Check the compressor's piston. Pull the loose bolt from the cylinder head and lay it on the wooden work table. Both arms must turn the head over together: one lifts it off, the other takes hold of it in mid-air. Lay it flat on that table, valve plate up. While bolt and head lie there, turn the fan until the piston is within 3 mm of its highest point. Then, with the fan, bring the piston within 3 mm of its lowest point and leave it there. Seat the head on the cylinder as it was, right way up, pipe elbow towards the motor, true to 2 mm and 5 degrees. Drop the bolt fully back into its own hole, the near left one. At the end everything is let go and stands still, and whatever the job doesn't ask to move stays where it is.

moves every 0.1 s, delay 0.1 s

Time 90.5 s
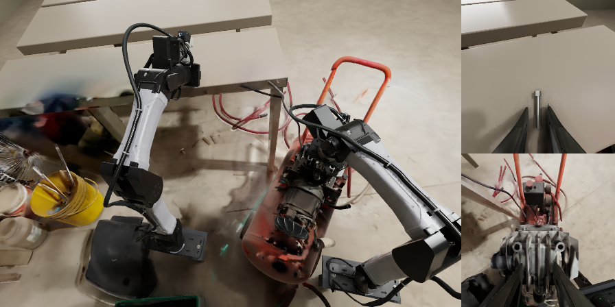C560 R555668343522588541588501452053 L457637409518559579597500477024

R500503499 L502500501500500500490
R499507499 L503501500499500499490
R499508499 L505501500499501499492
R499508498 L506500500500502498494
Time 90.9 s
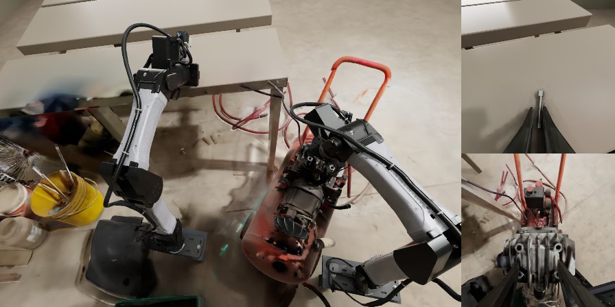C560 R556667343522588543587502452054 L455637409516559579598502480009

R499508498 L507501500500502498495
R499507499 L508501499499502498495
R499507499 L508502499499502498495
R499506499 L508501499499502498495
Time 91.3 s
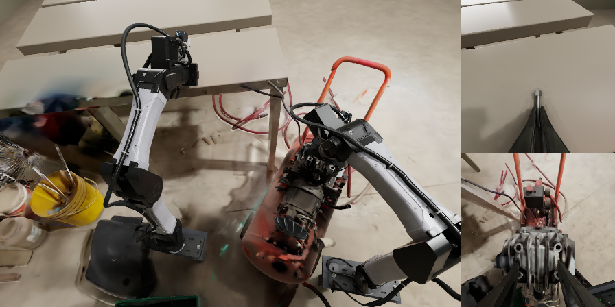C560 R556668343522588542587501452054 L455637409515559579598502480006

R499503499 L508501499499502498505
R500502499 L507501499
L507501500
L508501500
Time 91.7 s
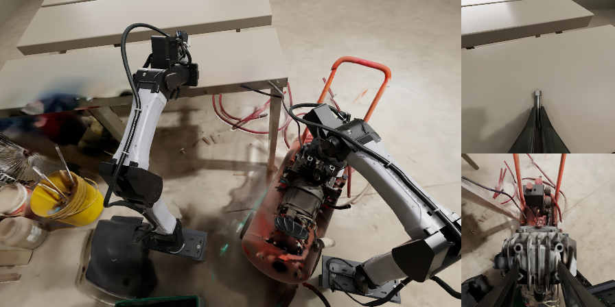C560 R555669343522589541588501452054 L455637409515559579598502480006

L508501500
L508501499
L507501499
L507501500
L507501500
R500494499 L508494497
R500486499 L508487495
R497476502502499503500 L509479488500503498500
R493467507504497507500 L509471483503504497500
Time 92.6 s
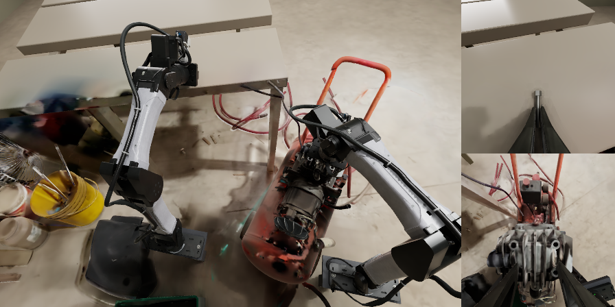C560 R556667342522590538588498452054 L454637407515562577598502480006

R485466506505492515500 L511470464506509495500
R479470505505487521500 L512470446509514493500
R473472503504481528495 L518473426511519492500
R467466500506477534495 L524474421514523491500
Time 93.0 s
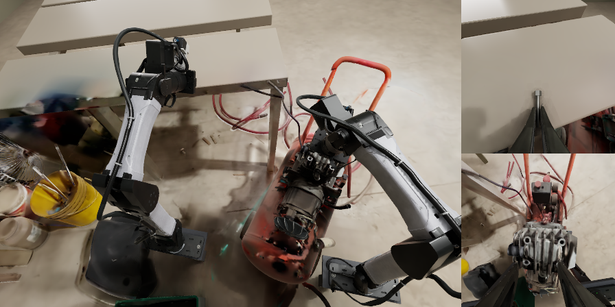C560 R552662343508591540590510458054 L455637396521563575597499474007

R463463498507474537492 L536479427516525490500
R460464495507471538495 L547483432517527489500
R458468492505470538494 L556491440515527490500
R458471490504469539500 L559498446514526490500
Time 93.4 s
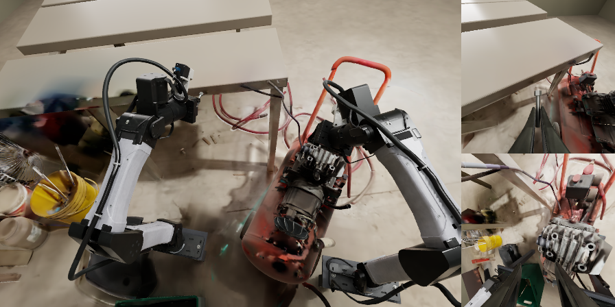C560 R544653345463583542586547482044 L467638371546551573586494450007

R458469489504470539495 L560500451513525490500
R459468488504470539500 L558502452512524490500
R462470489504472536500 L557500452512523489500
R467475490502475532500 L556501452512522488500
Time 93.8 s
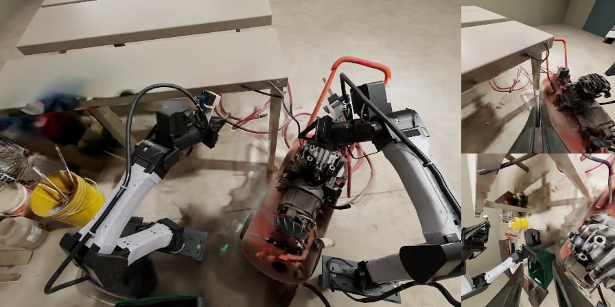C560 R535646344431564533568573502040 L485644359565542564572495430007

R473482489501480525500 L554501453511521488500
R478485489501485520500 L551501454511520489500
R482490490501490513500 L544498460510517490500
R484495490500494509500 L537496465509514490500
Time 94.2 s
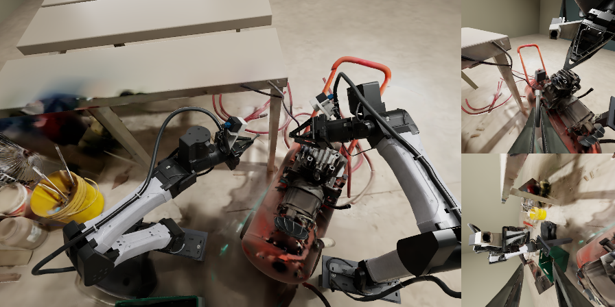C560 R528642343413544521547587515040 L506652342584529546549497413007

R488495491499496506500 L528494475507510492500
R491493490498497504500 L520492481505507494500
R495488492500498504500 L511485489505504494500
R496489493501498503500 L506481493505502494500
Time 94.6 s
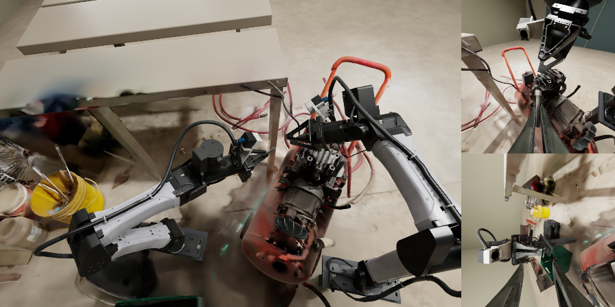C560 R526644342411543519545588514040 L514656336589526538540498409007

R496489493501498503500 L503479495505501494500
R496489493501498503500 L503479495504501494500
R496490494501499503500 L503479495504501494500
R498491495 L503479495505502494500
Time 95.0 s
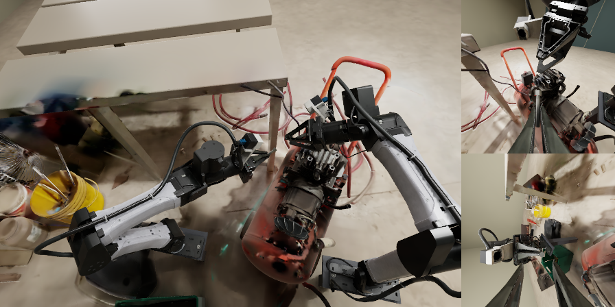C560 R525643342411541518544589515040 L514655336589525539540498409007

R499495497 L502482496504501495500
L500485497503501496500
R500502501 L500488498502500497500
R500502501 L500490499
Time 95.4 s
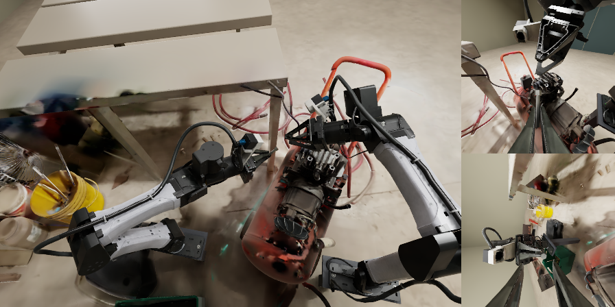C560 R525640340410539518542589516040 L514652335590521538539499408007

R500502501 L500493500
R500502501 L500494501
R500502501 L500494501
L500495501
L500495501
L500495501
L500495501
L500496501
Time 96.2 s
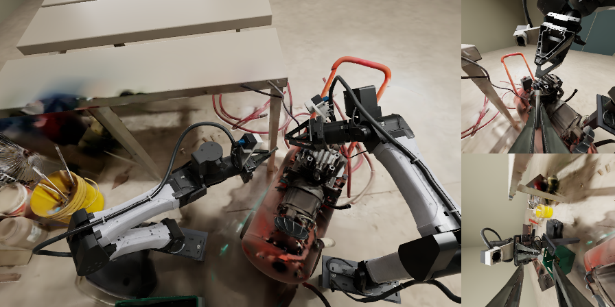C560 R525641340410539518542589515040 L514651335590520538539499408007

L500498501
hold
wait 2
R496503499
R492505498
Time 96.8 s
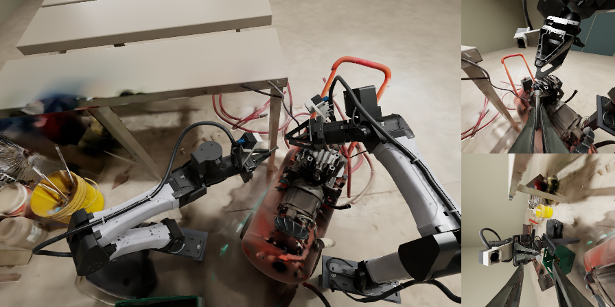C560 R524641341410539518542589516040 L515651335590520538539499408007

R489506495
R489505494
R489503493
R489501492
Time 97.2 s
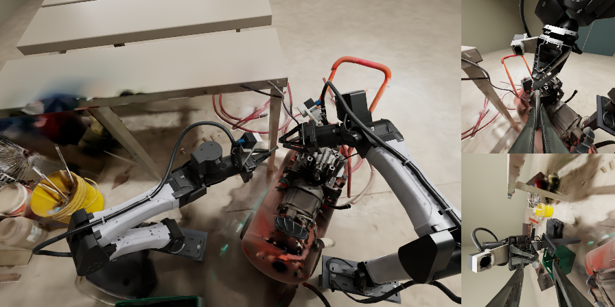C560 R520644340409539516542589516040 L515651335590520538539499408007

R490501493
R491501494
R496500497
R500498498
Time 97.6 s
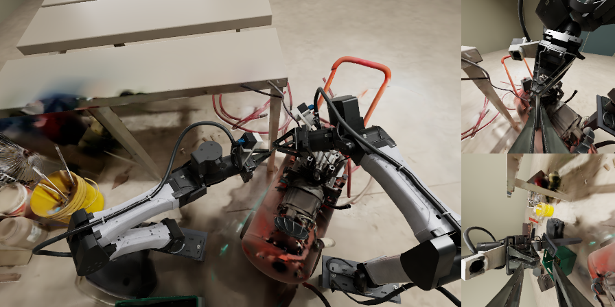C560 R515646338410539516542589516040 L515651335590520538539499408007

R502496500
R502495499
R502495499
R502495499
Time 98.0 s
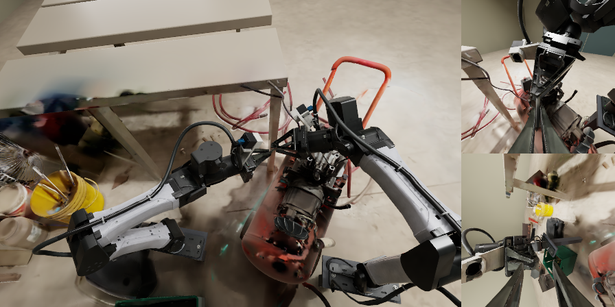C560 R516646338410540516542589514040 L515651335590520538539499408007

R502496499
R501498500
hold
hold
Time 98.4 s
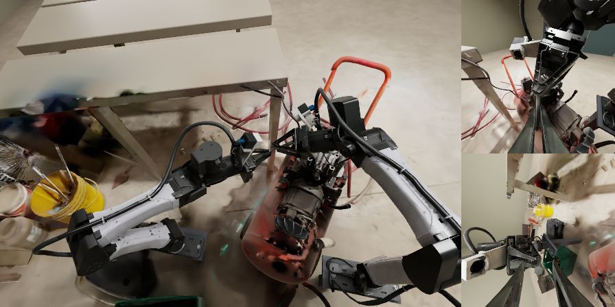C560 R516645337410540518542589516040 L515651335590520538539499408007

hold
R500500500500500500495
R500500500500499500495
R500500500500499500490
R500500500500499500490
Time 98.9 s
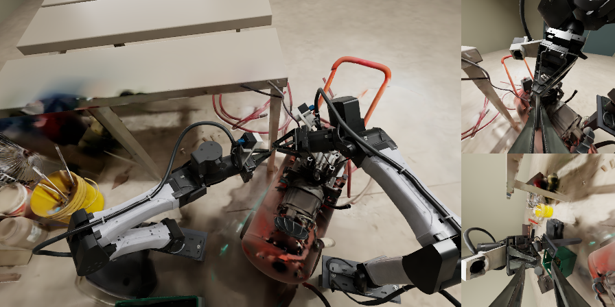C560 R516645337410540518543589515031 L515651335590520538539499408007

R500500500500500500490
R500500500500500500490
R500500500500499500490
R500500500500500500490
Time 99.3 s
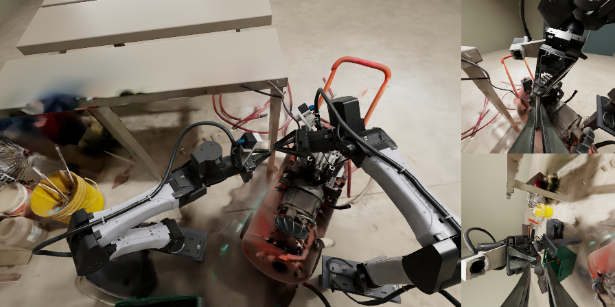C560 R516645337410540518543589515016 L515651335590520538539499408007

R500499501501500500492
R500499501501500500494
R500499501501500500494
R500499501501500500495
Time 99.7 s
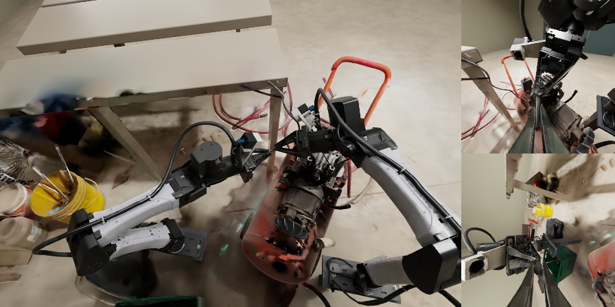C560 R516645337410540518543589515011 L515651335590519539539499408007

R500499501501500500505
hold
hold
hold
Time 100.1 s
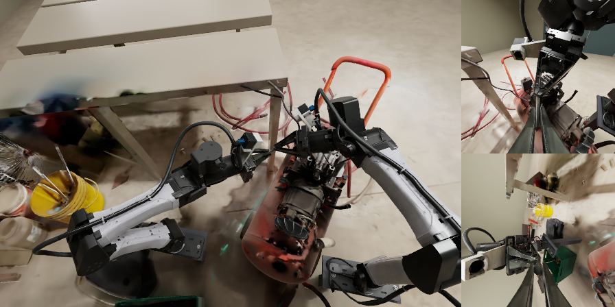C560 R516645337410540518543589515011 L515651335590519539539499408007

hold
R500499501500500500490 L500500500500500500522
L500500500500500500522
L500500500500500500513
hold
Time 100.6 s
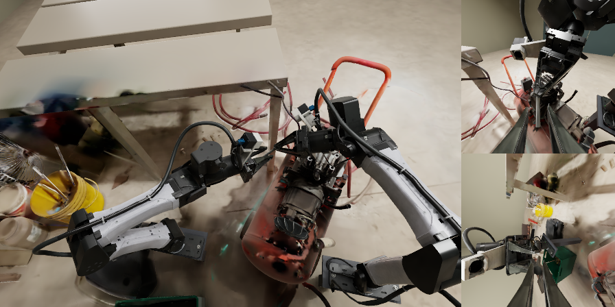C560 R516645337410540518543589516011 L515651335590519539539499408027

hold
hold
L493499497
L487497494
L476495488
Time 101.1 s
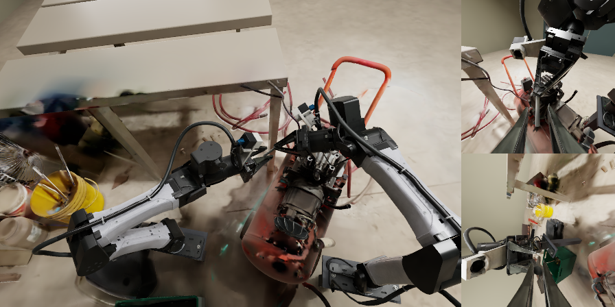C560 R516645337410540518543589516011 L514649334590519539539500408028

L468497486
R505498502 L464500485
R511495504 L464507485498502502500
R513494506501502497490 L465514487498503503500
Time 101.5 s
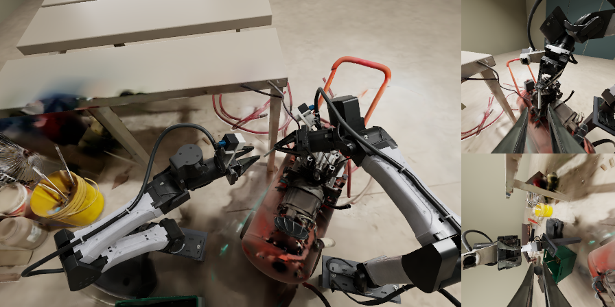C560 R517645338411541517544589513011 L501642330590515541542500409028

R513496507502503494490 L466517488497504504500
R512501508503509485490 L467518489497504504500
R514508511503514478490 L467516489498505504500
R515513514503520471490 L469515489498506503500
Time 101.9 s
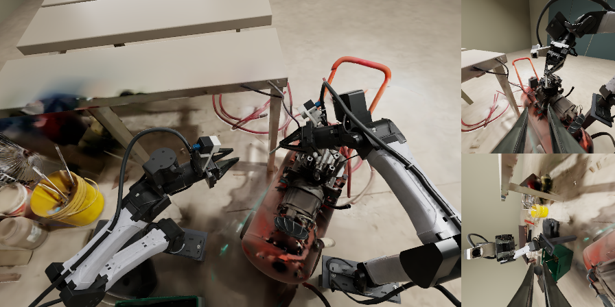C560 R521644339417551523554584508011 L487641329588515545545500411028

R514517514503522466490 L471514488498508502500
R515519515503525464490 L479510486499509501500
R519521517502528463490 L487507485499510501500
R522521518502530462490 L496505485500510500500
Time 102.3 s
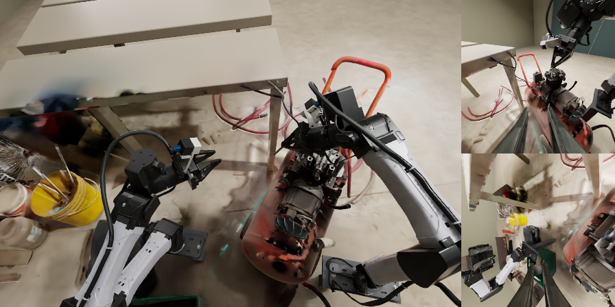C560 R522648340444575535580560498011 L477644329587519545546499411028

R524520519503531462490 L501502487501509500500
R525517520504531462490 L503501489501507500500
R526514519505531463490 L502502492500504500500
R524510518507528467490 L501502494
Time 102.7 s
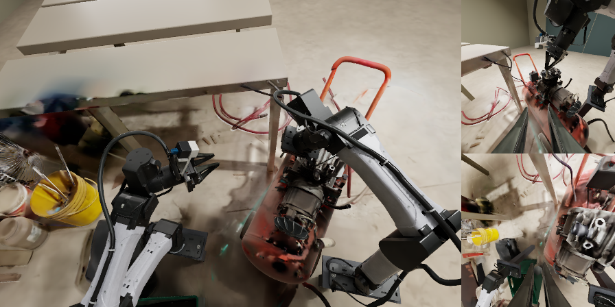C560 R524655342481590539594529479011 L477644328590518541541500409028

R522507517508525470490 L501503495
R518502515508521477490 L501503496
R514499513509517483490 L500503498
R511497510508512489490 L500503499
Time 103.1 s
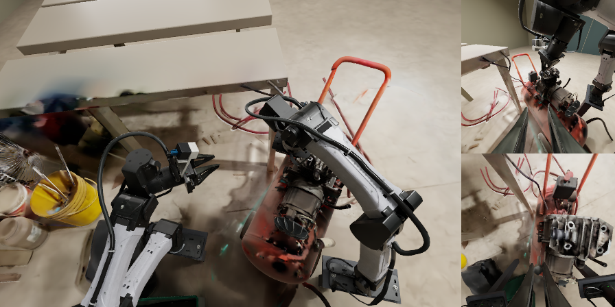C560 R529660345516590540592501461011 L477644326590518539540500408028

R508496506507508493490 L500502500
R506496504505505496490 L500502501
R505498502504503497490 L500502501
R504499502503502497490 L500502501
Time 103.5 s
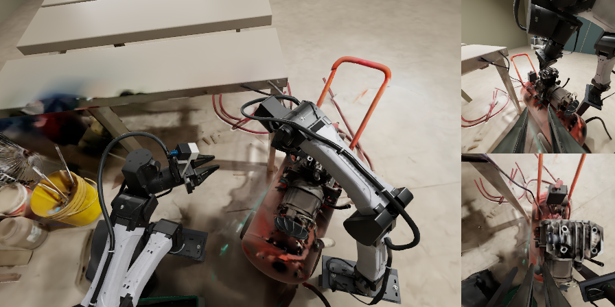C560 R530659347523588542590498456011 L478644326591518539539500408028

R504499501502502497490 L500502501
R503500501502502497490 L500502501
L500502501
L500502501
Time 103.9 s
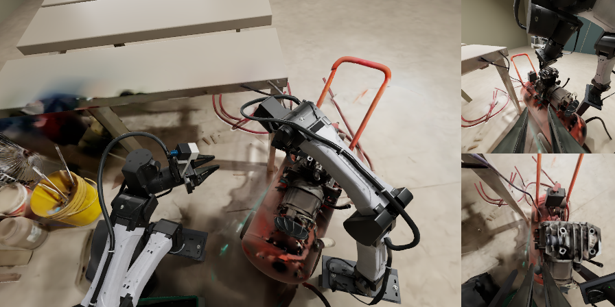C560 R531658347525586544589497454011 L478644326591518539539500408028

R501502499 L499502501
R500502499 L499502501
R500502499 L500502501
R500502499 L500502501
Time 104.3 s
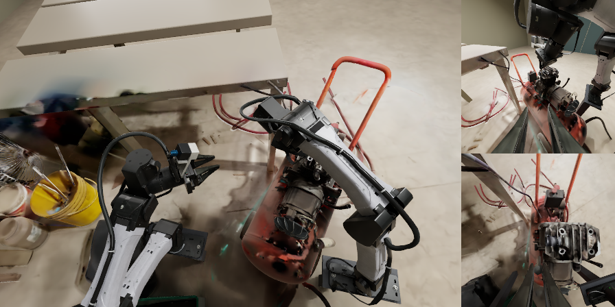C560 R531658347526585545589497454011 L478644326591518539539500408028

R500502500 L500502501
R500502500
R500502500 L500502501
R500502500
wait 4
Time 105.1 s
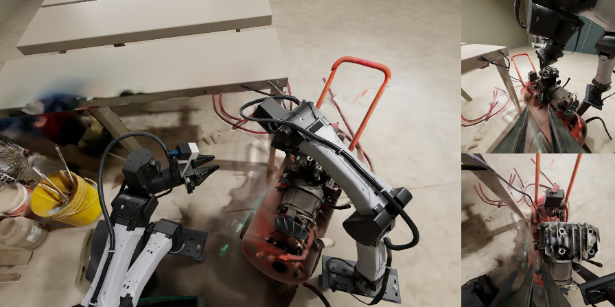C560 R531658347527586544589496454011 L477644326590518539540500408028

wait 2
R509502497
R518502494501500501490
R523497492503500503490
R526485491505500504490
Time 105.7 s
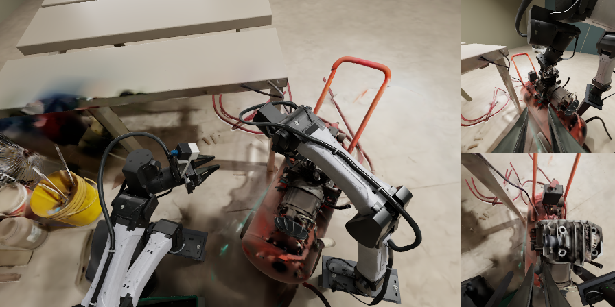C560 R534665346529586541588492454011 L477645326590518539540500408028

R523482492505500505490
R514485495504500504490
R510491497503500503490
R509493498503499503490
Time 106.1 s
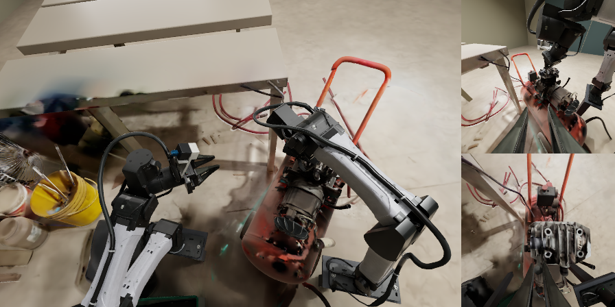C560 R539663344528586543588495453011 L477645326590518539540500408028

R509492498503499503490
R509490497503500503490
R508490498504500503490
R509492498504500503490
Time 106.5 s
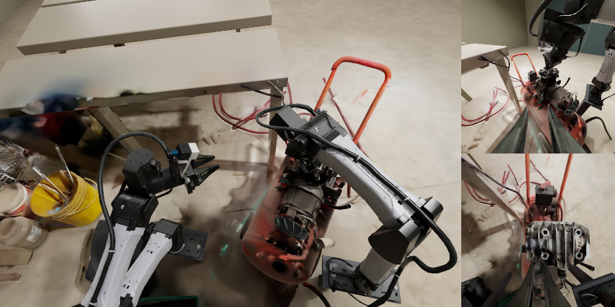C560 R541664343528586543588495453011 L477645326590518539540500408028

R511494497503500503490
R510492497503500502490
R509491498
R509491498
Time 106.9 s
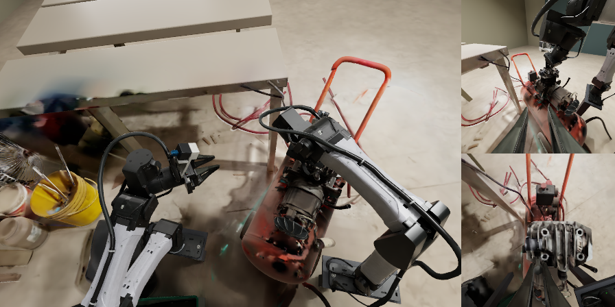C560 R541665343526586544588497453011 L477645326590518539540500408028

R509491498
R509491498
R509491498
R508491499
R506492501
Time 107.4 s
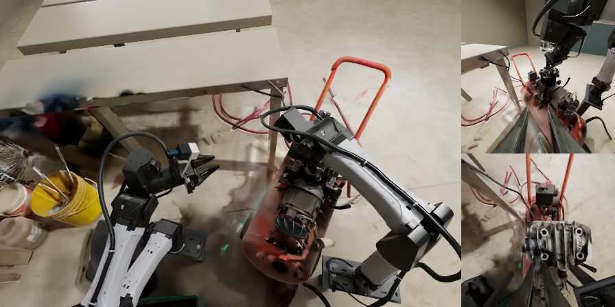C560 R542664342525586544588498453011 L477645326590518539540500408028

R504494501
R503496501
R502498501
R501498501
